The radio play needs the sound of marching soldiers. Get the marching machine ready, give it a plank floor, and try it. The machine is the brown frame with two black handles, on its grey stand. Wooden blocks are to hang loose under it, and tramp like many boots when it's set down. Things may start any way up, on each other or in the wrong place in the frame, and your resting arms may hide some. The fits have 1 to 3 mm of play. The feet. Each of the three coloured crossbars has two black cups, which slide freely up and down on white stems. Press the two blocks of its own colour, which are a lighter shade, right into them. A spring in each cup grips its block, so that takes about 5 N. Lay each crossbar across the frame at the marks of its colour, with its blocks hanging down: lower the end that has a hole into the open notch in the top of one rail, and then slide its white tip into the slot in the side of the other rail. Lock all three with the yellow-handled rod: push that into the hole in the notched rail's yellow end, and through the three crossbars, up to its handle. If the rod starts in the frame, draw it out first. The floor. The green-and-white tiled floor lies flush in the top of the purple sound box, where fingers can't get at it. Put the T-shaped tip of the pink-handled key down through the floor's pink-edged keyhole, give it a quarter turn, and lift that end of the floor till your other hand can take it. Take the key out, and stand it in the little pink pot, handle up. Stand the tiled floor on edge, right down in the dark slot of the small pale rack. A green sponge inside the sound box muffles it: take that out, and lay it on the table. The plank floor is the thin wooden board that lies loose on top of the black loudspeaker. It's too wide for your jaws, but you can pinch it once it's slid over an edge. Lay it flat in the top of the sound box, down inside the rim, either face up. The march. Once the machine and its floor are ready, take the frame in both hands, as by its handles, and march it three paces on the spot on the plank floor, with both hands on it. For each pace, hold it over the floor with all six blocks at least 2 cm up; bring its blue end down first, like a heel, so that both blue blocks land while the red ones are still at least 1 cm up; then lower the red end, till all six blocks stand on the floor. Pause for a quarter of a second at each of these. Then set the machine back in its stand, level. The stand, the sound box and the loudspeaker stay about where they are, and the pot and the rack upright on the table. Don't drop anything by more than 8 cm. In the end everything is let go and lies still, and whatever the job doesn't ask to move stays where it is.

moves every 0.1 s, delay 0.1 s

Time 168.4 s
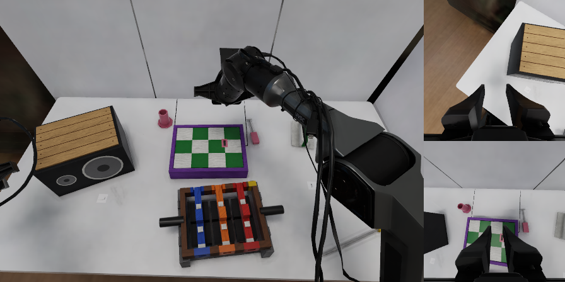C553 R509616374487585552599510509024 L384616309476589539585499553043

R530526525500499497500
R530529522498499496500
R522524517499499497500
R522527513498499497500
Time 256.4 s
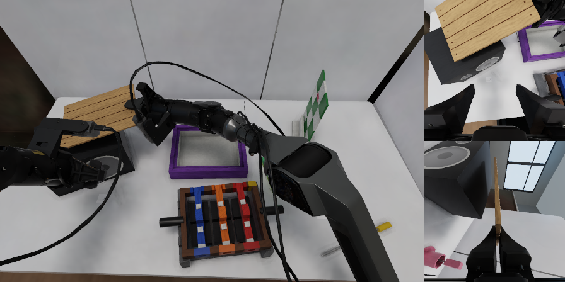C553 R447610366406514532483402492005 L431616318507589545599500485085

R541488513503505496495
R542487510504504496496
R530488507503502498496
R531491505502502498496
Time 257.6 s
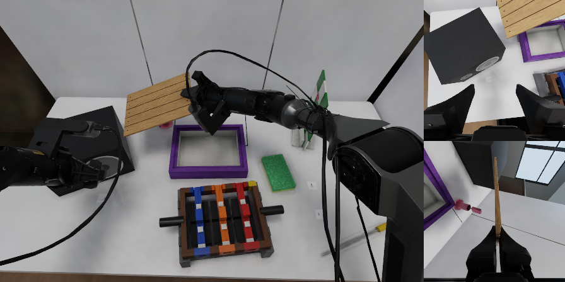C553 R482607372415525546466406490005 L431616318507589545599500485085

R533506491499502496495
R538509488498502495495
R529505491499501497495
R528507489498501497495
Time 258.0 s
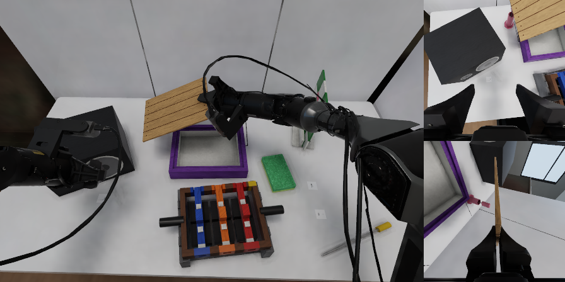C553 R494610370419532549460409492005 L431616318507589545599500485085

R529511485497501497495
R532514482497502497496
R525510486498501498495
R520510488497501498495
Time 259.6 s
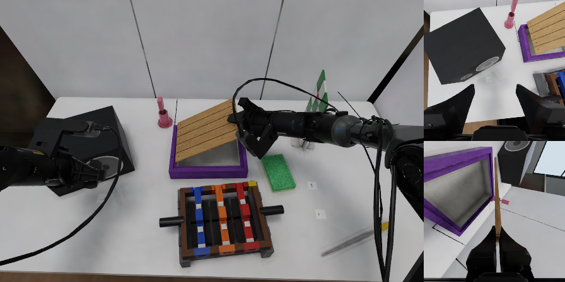C553 R513622362425543550451413501005 L431616318507589545599500485085

R501504496497499502495
R500503496497499502495
R500503496497499502495
R500503496497500502495
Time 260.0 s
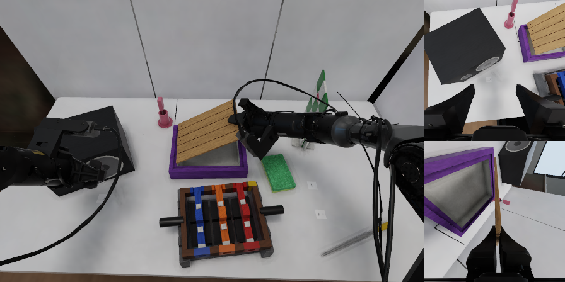C553 R513623362424543549451413501005 L431616318507589545599500485085

R500503497497500502495
R500502498
hold
hold
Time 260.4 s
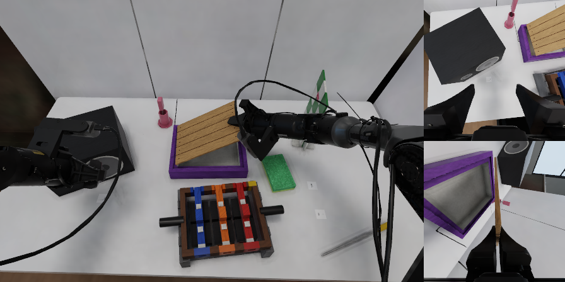C553 R513623361424543548452412503005 L431616318507589545599500485085

hold
hold
R498504497501502500495
R496508494502504500495
R497509495503503500495
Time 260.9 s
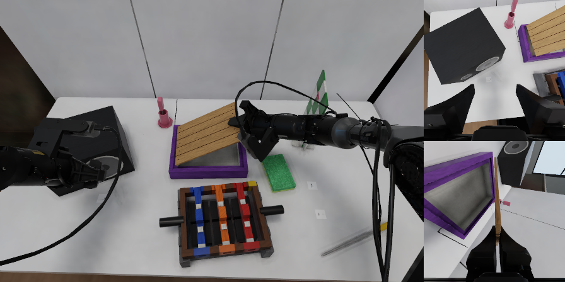C553 R513624361424543548453412504005 L431616318507589545599500485085

R498506499503502499496
R499503503
R499503503
R498502504
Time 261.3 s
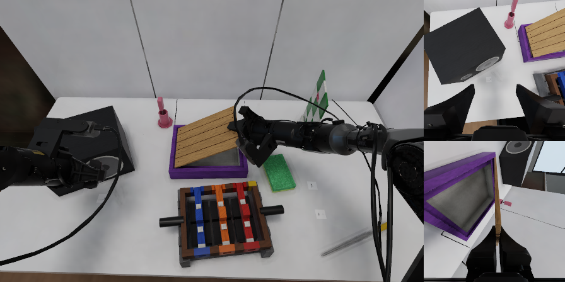C553 R513626359425542550453412504005 L431616318507589545599500485085

R498501506
R498500505502501500495
R498500504504501500496
R498501502505501499495
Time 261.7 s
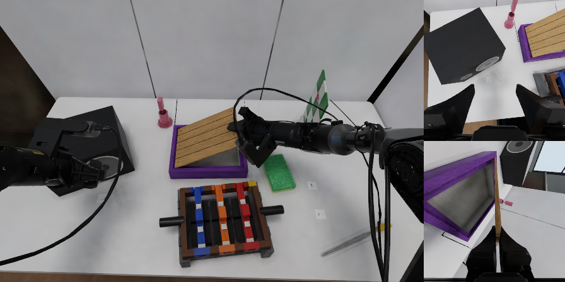C553 R513627360425542551453412504005 L431616318507589545599500485085

R497501499505501499496
R496501497504500500496
R496501497
R496501498
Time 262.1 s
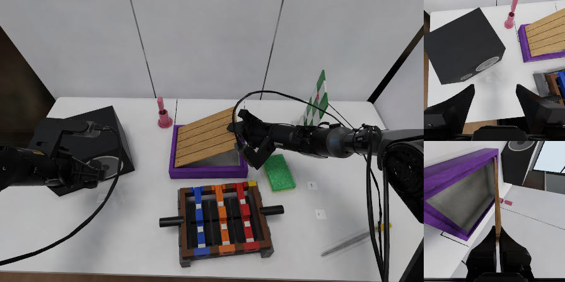C553 R513628360425541553453412501005 L431616318507589545599500485085

R495501498
R494501499501500500514
R495500499501500500508
R497502499501500499511
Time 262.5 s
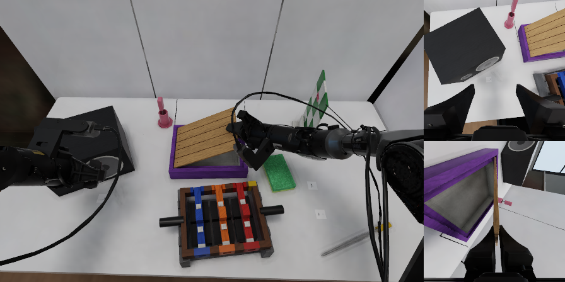C553 R512628359425540553453412500011 L431616318507589545599500485085

R498504499501499497506
R499507499501499496514
R500510499500499495511
R501515499501500494505
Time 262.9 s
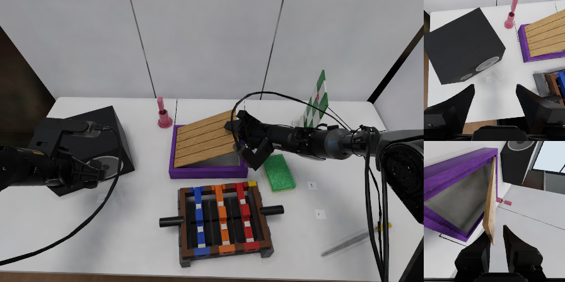C553 R512628359425540554453412500027 L431616318507589545599500485085

R503520500501500493500
R505524500501500493500
R506525501500500493500
R506519501500501494500
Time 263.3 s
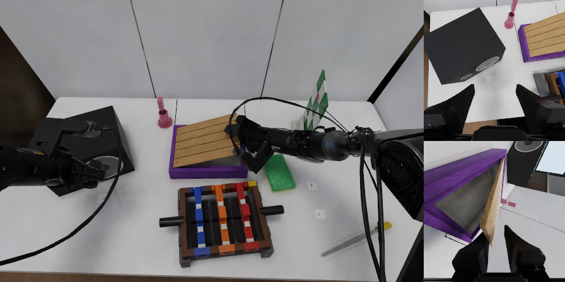C553 R513633359427542553449414499029 L431616318507589545599500485085

R505517501500501495500
R504516501500501495500
R504516501500501495500
R503514500500500495500
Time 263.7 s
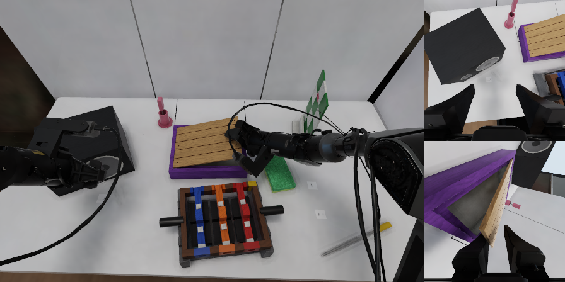C553 R513637359428544553447415499029 L431616318507589545599500485085

R503513500501500496500
R503513501501500496500
R503514501500501496500
R503512500500501496500
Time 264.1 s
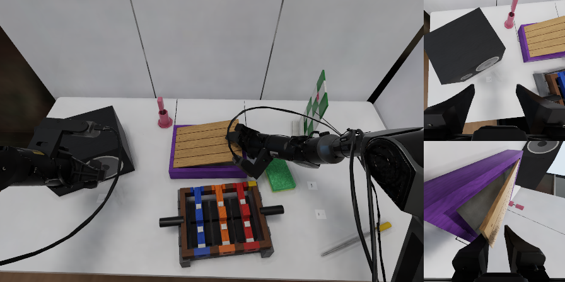C553 R514640359429546553445416499029 L431616318507589545599500485085

R502509500500501497500
R502507500500500497500
R502506500500500497500
R501505500
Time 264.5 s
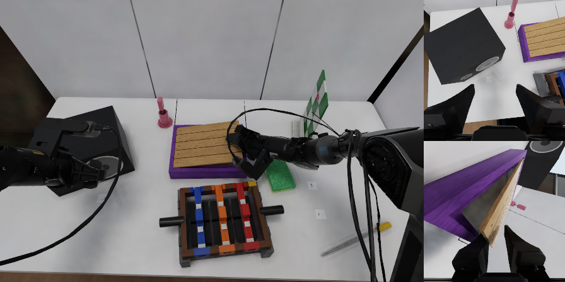C553 R514642359429547553445417500029 L431616318507589545599500485085

R501505500500500497500
R501505500
R501504500
R501502500
hold
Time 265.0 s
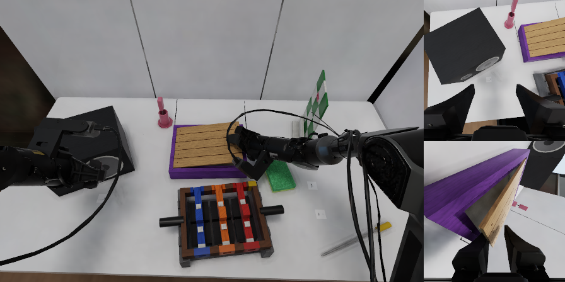C553 R515643359430548553443418500029 L431616318507589545599500485085

hold
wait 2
R504499500
R508498500
R510498499
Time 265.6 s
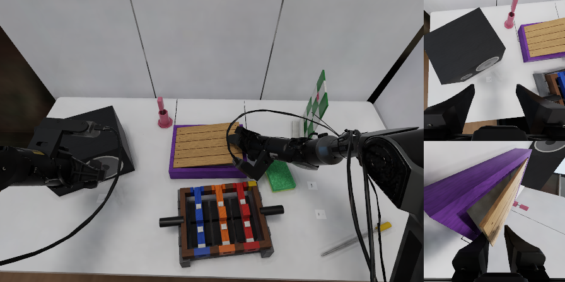C553 R515643359431549553442418500029 L431616318507589545599500485085

R512498499
R512496499
R511493499
R512489494
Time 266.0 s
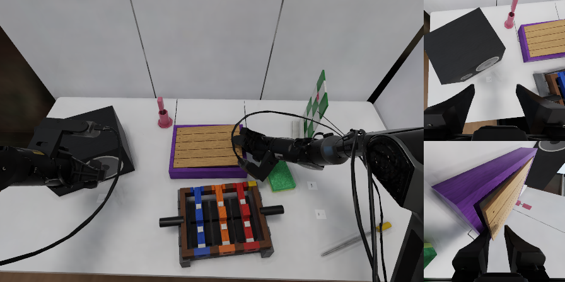C553 R519644359432551553441420501029 L431616318507589545599500485085

R514486490
R514485487
R512485488
R510488489
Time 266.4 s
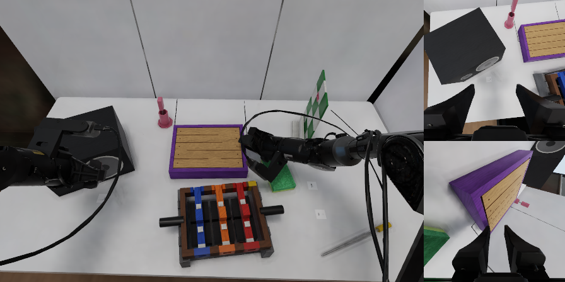C553 R523641357432550554441419500029 L431616318507589545599500485085

R506492492
R505493493
R505493493
R505492493
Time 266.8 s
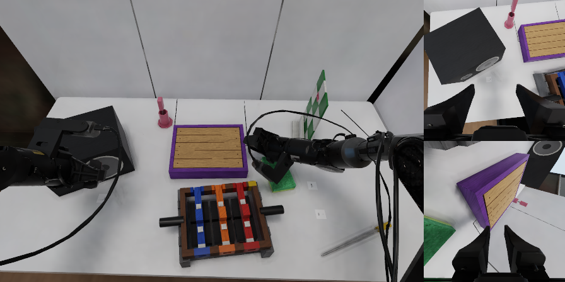C553 R527639355432550554441419500029 L431616318507589545599500485085

R505492493
R505492493
R504493493
R502495495
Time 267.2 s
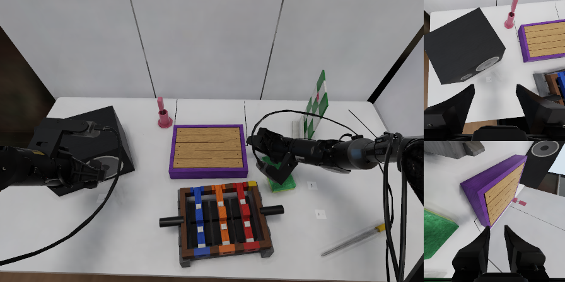C553 R529637353432550554441419500029 L431616318507589545599500485085

R500496496
R500497497
R500497497
R500497497
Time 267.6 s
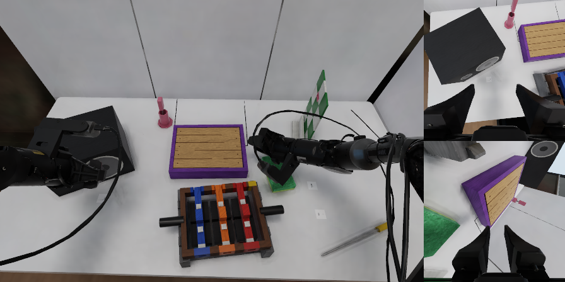C553 R529637353432549554441419500029 L431616318507589545599500485085

R499497498
R499498498
hold
hold
